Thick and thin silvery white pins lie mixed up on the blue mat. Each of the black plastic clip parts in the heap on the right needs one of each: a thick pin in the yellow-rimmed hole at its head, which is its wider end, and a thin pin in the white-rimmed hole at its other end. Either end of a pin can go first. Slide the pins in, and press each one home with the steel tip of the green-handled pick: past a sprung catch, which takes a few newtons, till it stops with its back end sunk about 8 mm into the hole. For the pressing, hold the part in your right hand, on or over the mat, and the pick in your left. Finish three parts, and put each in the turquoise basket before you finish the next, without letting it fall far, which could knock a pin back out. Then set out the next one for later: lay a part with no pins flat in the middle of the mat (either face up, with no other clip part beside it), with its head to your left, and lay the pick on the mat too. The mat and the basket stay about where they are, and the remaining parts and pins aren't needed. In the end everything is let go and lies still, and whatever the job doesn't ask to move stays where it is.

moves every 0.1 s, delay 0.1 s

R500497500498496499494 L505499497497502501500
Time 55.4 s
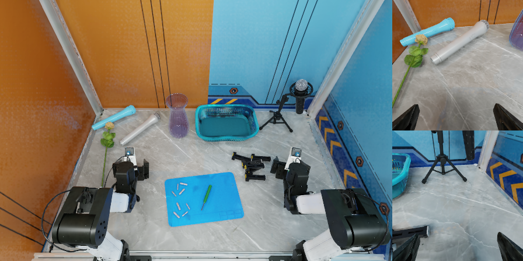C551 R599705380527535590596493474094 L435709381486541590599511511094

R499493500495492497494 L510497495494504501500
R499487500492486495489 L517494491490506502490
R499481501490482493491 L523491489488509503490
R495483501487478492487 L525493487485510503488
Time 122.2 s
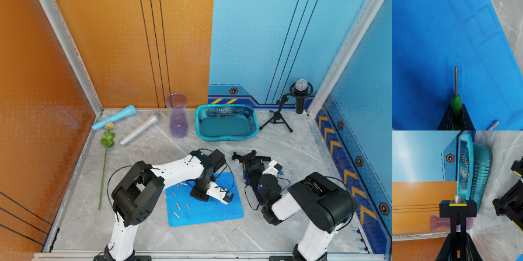C551 R553697378477510597504599491016 L512719343511599493460498408011

L501477502501471500490
L499477502502471501490
L498477502502471501490
L497479500502471501490
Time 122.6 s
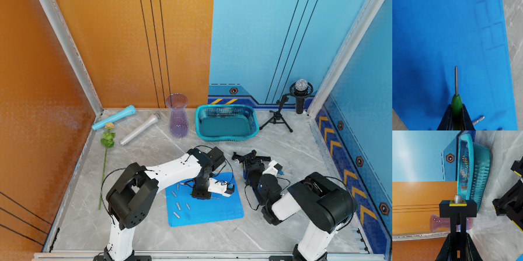C551 R553697378477510597504599491016 L511715343513599495486497401011

L496480499502470501490
L495481497502470501490
L493483496502470502490
L491485495501470502490
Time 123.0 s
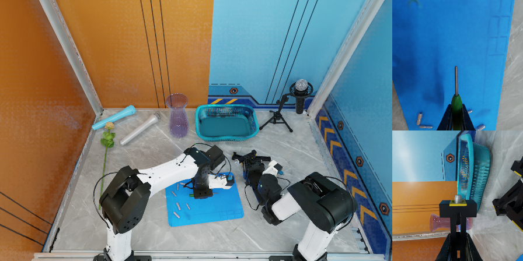C551 R553697378477510597504599491016 L510709342514599499513497401011

L491485496502470502490
R490500496500497500490 L490485496502470502490
R481500492500494500490 L491485497502471502490
R470500486500491500490 L491485497502471502490
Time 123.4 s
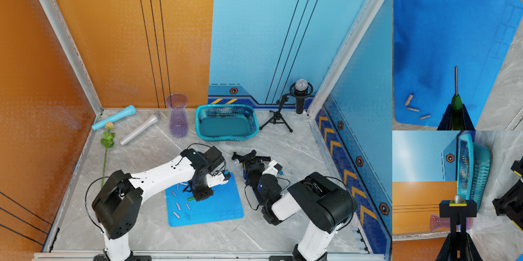C551 R552697378476510597505599491016 L508706341513599502539497408011

R462500481500488500490 L491486497502472502490
R470500485500491500490 L492489498502478502490
R472500485500491500490 L493489498502479502490
R475500485500492500490 L493490499502480502490
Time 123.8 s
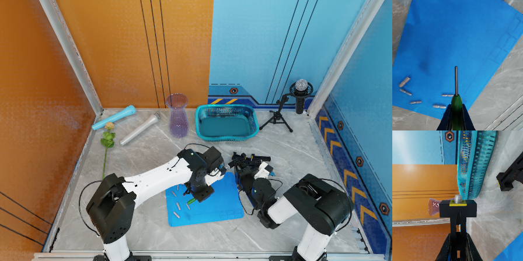C551 R542697373465510593506599491016 L507702339512599504559496420011

R473500484500491500490 L493490499502481502490
R481500488500494500490 L495491500503486502490
R486500491500495500490 L498492503503490502490
R487500491500496500490 L500493505503492502490
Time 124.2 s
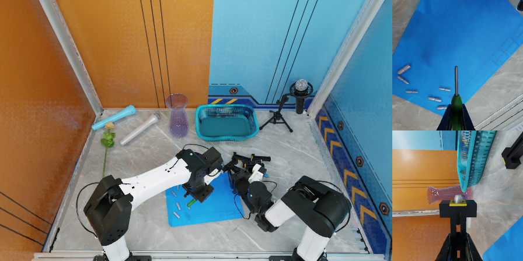C551 R534697369458510590506599492016 L506701338511599505571496430011

R487500491500496500490 L502493507504494502490
R487500491500496500490 L504492509504495501490
R490500493500497500490 L505493509504496501490
R491500494500497500490 L504495509503496501490
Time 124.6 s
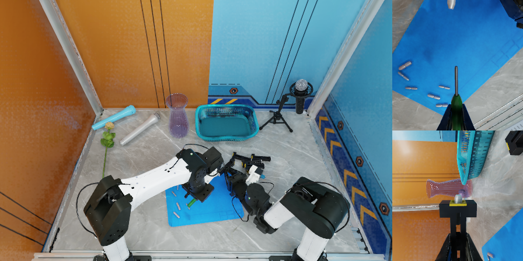C551 R531697366454510588507599492016 L506700338510599506574496433011

R491499494500497500490 L504497509503496502490
R491499494 L504498509503497502490
R492500495500497500490 L504498509503497502490
R495500497 L503498508503498502490
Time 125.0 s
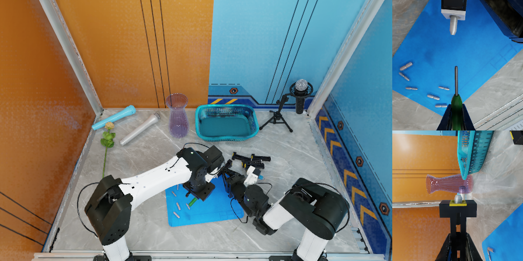C551 R528697364451510587507599492016 L506699339511599506575496435011

R498500499 L503498508503498502490
R498501499 L502498507503498502490
L502499507503498502490
L502499507503498502490
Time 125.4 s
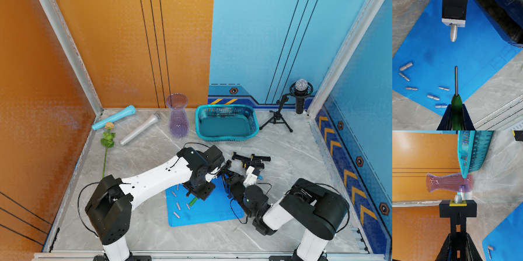C551 R528697364450510586507599492016 L507699339511599506576496435011

L502499507503499502490
L502499507503499503490
L502499507503499502490
L502499507503499502490
L502498507503499502490
L502498507503499502490
L502498507503499502490
L502498507503499502490
L502498507503499502490
L502499506503499502490
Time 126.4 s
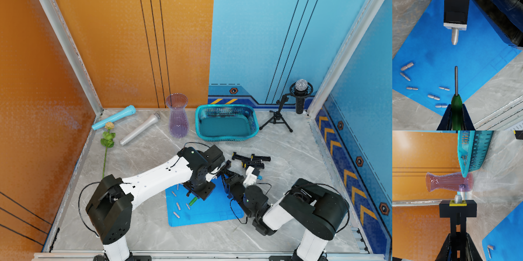C551 R527697363450510586507599492016 L507699339510599507576496435011

L501500503
hold
hold
hold
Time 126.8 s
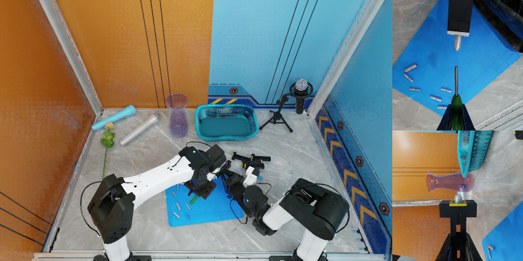C551 R527697363450510586507599492016 L507699341509599509577499436011

hold
R498500499
R496500497499499501490
R494500496
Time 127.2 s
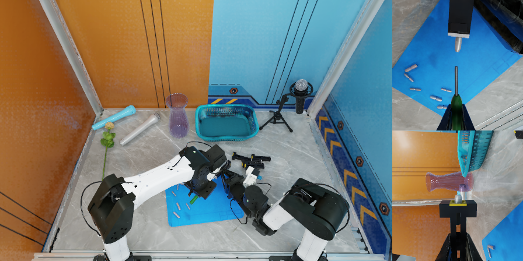C551 R527697363450510586507599492016 L507699341508599509577499436011

R494500496499498501490
R496500497
hold
hold
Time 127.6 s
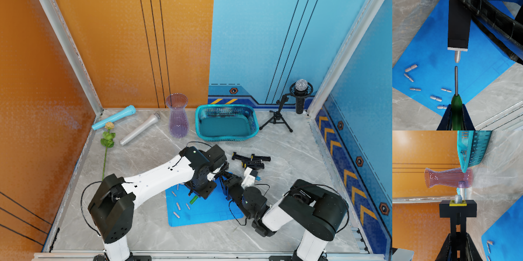C551 R525697362448510585507599492016 L507699341508599509577500436011

hold
hold
R497499498499499502490 L500500500500502500490
R494499496498498503490
R491499494499497502490
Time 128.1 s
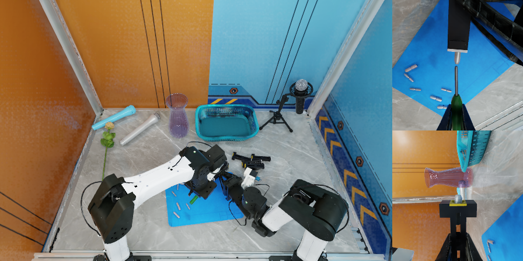C551 R525698361447511584507599492016 L507699341508599509577500436011

R491499493499497502490
R490498493500496501490 L502499503501502499490
R490498493500496501490 L505498506502502498490
R489498492500495501490 L508497508504501496490
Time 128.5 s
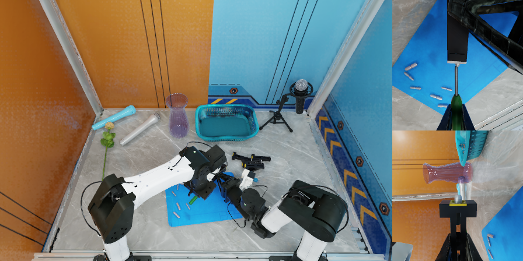C551 R522698359445511583506599491016 L506699340507599508576500435011

R487497491500494501490 L512496512505501494490
R486496489500492502490 L514495514506500493490
R485496489500492502490 L516494516507500493490
R485496489501491502490 L517493517507500492490
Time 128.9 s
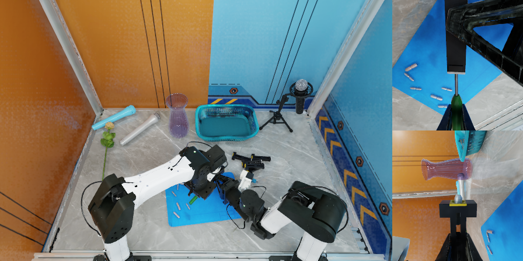C551 R521698358443511581506599491016 L507699340507599509576500435011

R484496487501491502490 L517493518508500492490
R482495486501490502490 L520491520509500491490
R480495484501489502490 L522490522510500490490
R480495484501488502490 L523489524511500489490
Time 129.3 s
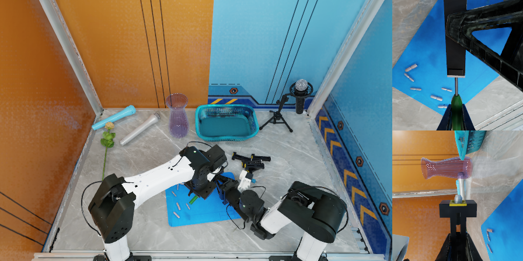C551 R520698357442511581506599490016 L507699340508599509576500435011

R479495483501487502490 L526488526512500488490
R477495481501486502490 L528487528513500487490
R476495480501485502490 L529486530514500486490
R476495481501485502490 L529486530513500486490
R476495480501485502490 L529486530513500486490
R476495481501485502490 L530486529513500486490
R476495481501485502490 L530486529513500486490
R476495481501485502490 L530486529513500486490
R476495481501485502490 L530486529513500486490
R476495481501485502490 L530486529513500486490
R476495481501485502490 L530486529513500486490
R484495488501490502490 L522490521510500489490
R492495495501494502490 L515493514507500493490
R503496504501500501490 L509496508504500496490
R514496514502505500490 L503499503501500498490
R520496519502508499490 L500500500500500500490
R528496524502502499490
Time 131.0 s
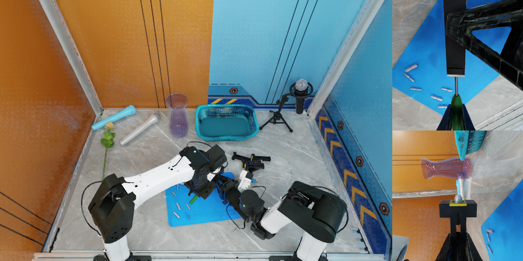C551 R521698358443511582506599490016 L507699340508599509576500435011

R533497527503495498490
R534497525503485498490
R528497517503477499490
R520496509503469499490
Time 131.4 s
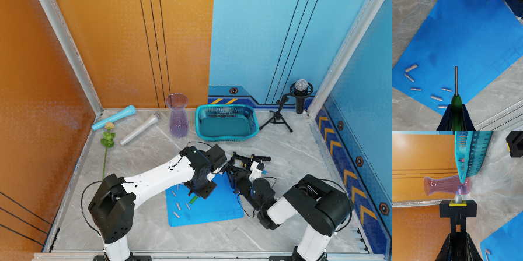C551 R535698370445512583507599490016 L507699340508599509576500435011

R515496506502466500490
R503497500518470484490 L502500502
R492499492533475468490 L504500503
R487502486547480456490 L503500503
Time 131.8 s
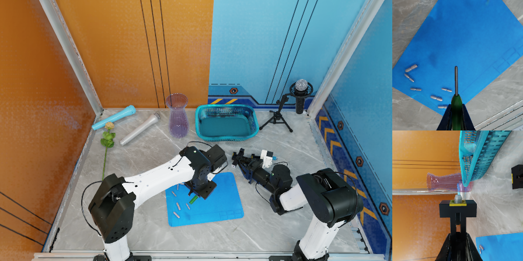C551 R544697376429510570513599499016 L507699341508599509576500435011

R491501490555485452490 L502500502
R495499495560488450490
R497499498562490449490
R498498499563491448490
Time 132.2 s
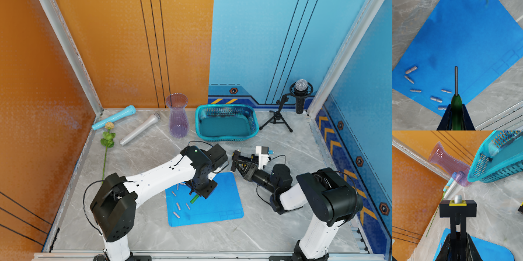C551 R541698373424511564550573547016 L508699341508599509576500435011

R499498499564491448490
R499498499564491448490
R499498499564491448490
R499498500564491449490
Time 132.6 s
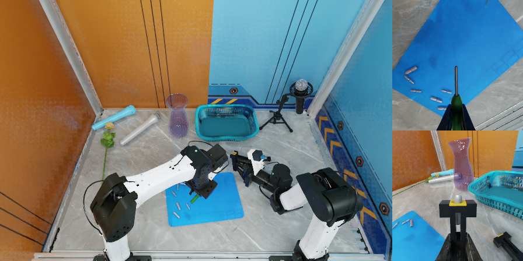C551 R541698372424512564565505576016 L508699341508599509576500435011

R499498500564491449490
R499498500564491449490
R499498500564492449490
R500498500564492449490
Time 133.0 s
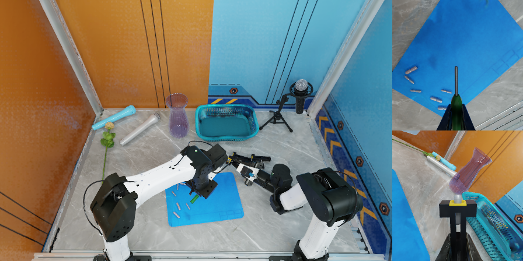C551 R540698372424511564547441566016 L508699341508599509576500435011

R500498501564492449490
R489498494547491464490
R481498489530490478490
R477498486516490489490
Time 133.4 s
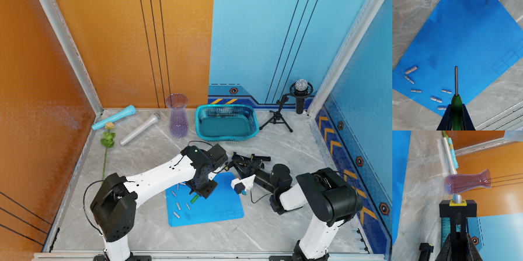C551 R540699372424510564505402521016 L508699341508599509576500435011

R480498487509492495490
R488498492505495498490
R490498493503496499490
R491498494502496500490
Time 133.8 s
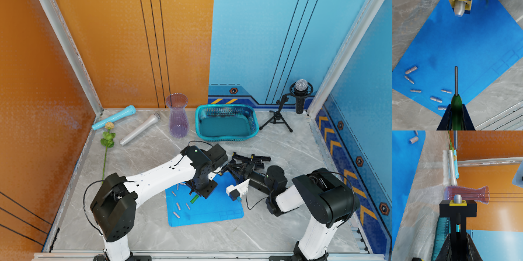C551 R533699368419510558494401509016 L508699341508599509576500435011

R491498494501496500490
R491498494501496500490
R492498494501496500490
R491498494501496500490
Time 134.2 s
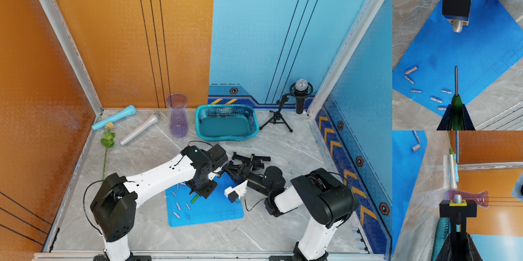C551 R530699366417510555494401508016 L508699341508599509576500435011

R491498494500496500490
R494498496
R496498498
R498498499
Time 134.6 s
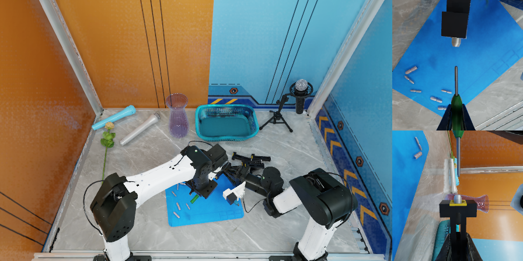C551 R528699364416510553493401508016 L508699341508599509576500435011

R498497500
R498497500
R498497500
R499498499
R499498499
R499498499
R499498499
R499498499
R499498500
R499498500
R500498500
